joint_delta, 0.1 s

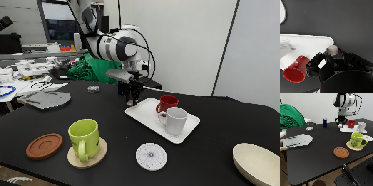R joints 3 43 -12 -107 15 149 10, 616 -106 51, -2 0 -100, 49 87 -1, 46. Camera 33 -261 392, 89 17 -43, 20 -98 3

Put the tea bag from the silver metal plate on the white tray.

R493524503528509501507460
